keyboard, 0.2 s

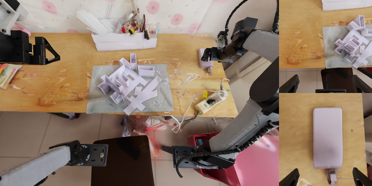R 397 493 419, 5 91 42, 99 0 -10, 93. L -284 245 220, 4 88 47, 100 -3 -4, 92. Camera 1291, -1 92 40, 100 1 0

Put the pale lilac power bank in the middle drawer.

R> d2 f20 w6
